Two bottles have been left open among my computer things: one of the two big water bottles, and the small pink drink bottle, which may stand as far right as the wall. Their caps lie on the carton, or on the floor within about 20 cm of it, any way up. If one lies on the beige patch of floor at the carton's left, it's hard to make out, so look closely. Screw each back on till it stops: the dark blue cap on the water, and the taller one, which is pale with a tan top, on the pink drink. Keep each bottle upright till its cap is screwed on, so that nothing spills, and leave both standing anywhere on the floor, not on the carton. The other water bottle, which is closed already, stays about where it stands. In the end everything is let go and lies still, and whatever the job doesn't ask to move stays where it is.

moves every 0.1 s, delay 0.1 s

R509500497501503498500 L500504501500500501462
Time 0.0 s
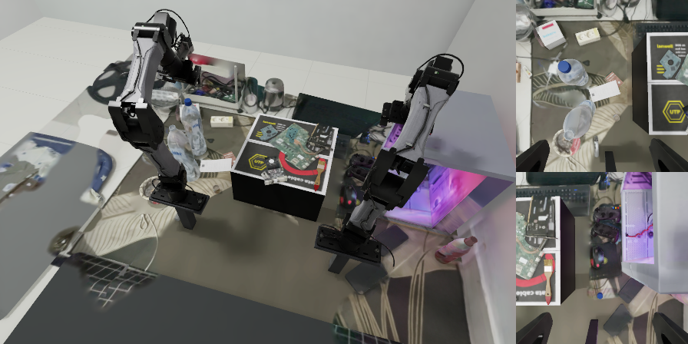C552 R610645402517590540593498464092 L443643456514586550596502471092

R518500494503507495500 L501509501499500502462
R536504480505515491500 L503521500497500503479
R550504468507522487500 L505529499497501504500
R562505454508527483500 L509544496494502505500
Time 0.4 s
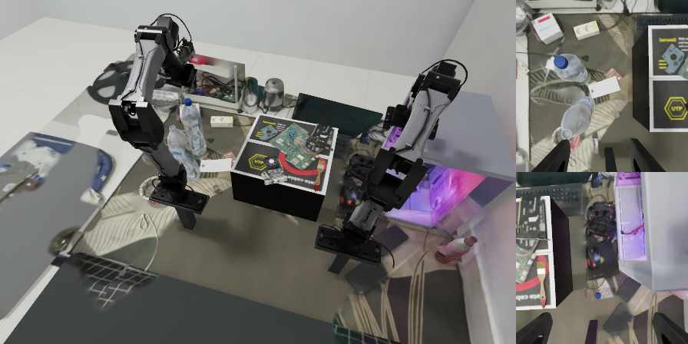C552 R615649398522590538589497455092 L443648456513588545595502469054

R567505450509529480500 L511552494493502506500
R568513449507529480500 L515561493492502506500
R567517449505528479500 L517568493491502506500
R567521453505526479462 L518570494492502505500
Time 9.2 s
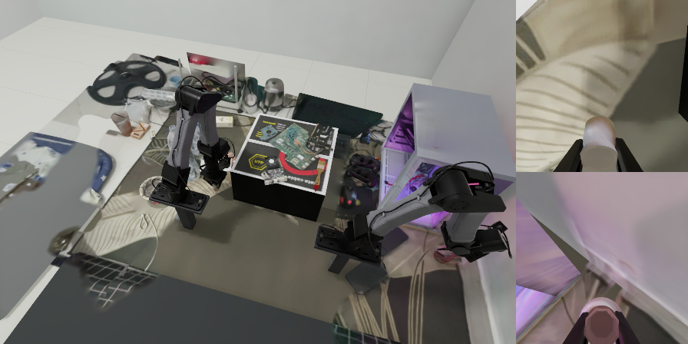C552 R686726347570563534537509407024 L454759428499600503586503449030

R503484500 L499488497
R501488500 L498492496
R501489500 L498493496
R501489500 L499493497
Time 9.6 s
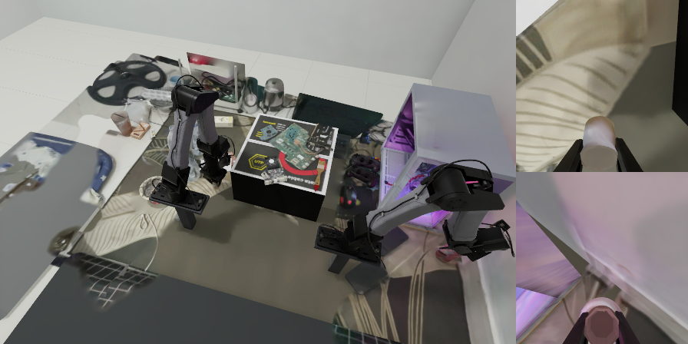C552 R687724347570563534537509407024 L455757429499600504586503449030

R501489500 L499493497
R501488500 L499493497
R502490500 L499495498
R501494500 L499497498
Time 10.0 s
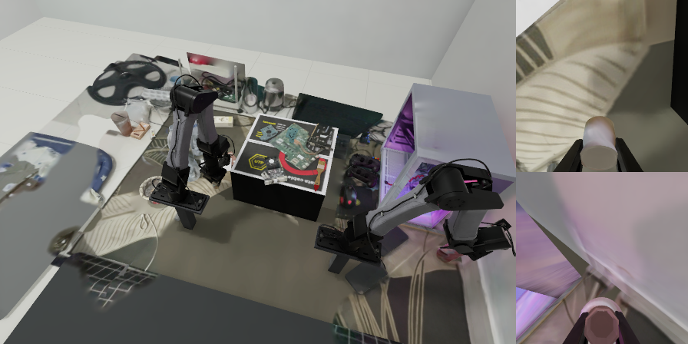C552 R687722347571562534537509407024 L455756429499600504586503449030

L499499498
hold
hold
hold
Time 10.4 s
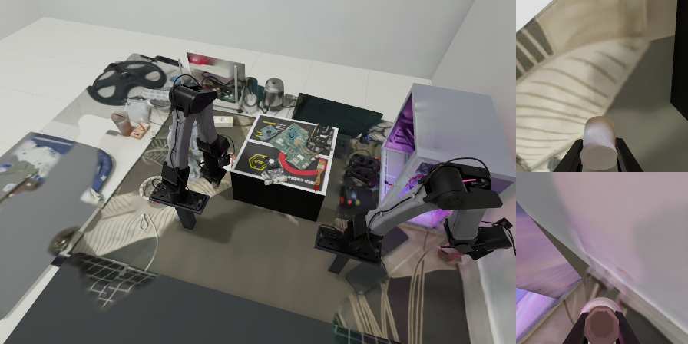C552 R687722347571562534537509407024 L454755428498600503586503449030

hold
R500497498499503498500
R500495497497506497500
R492491497496512497500
R484489499495516497500
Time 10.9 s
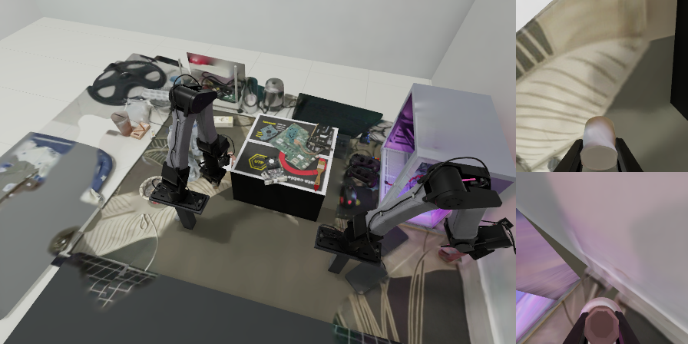C552 R687721347571562532535508407024 L454755428498600503586503449030

R471489504496520499500
R465488505497523500500
R456488506497526501500
R450488505497528502500
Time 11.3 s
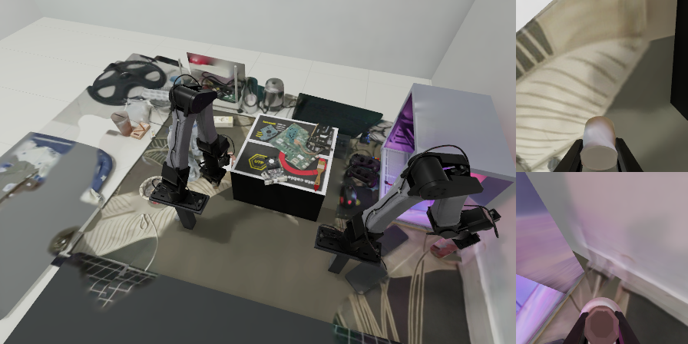C552 R677717352574564518520504402024 L454755428498600503586503449030

R447488502496529503500
R444492498495529504500
R445492494494528504500
R445492491493528503500
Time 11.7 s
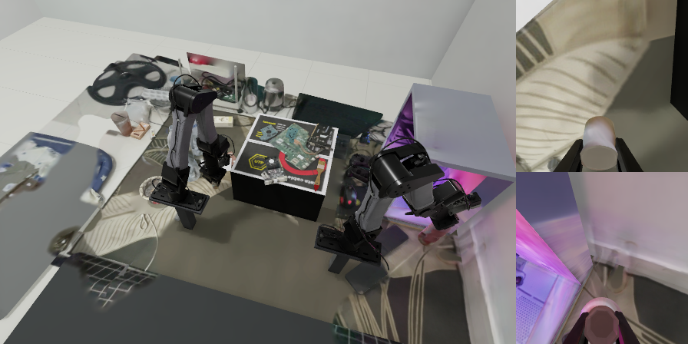C552 R662708360578562504502503400024 L454755428498600503586503449030

R446490488493526503500
R447489485492524502500
R449489485492521502500
R452485488492518501500
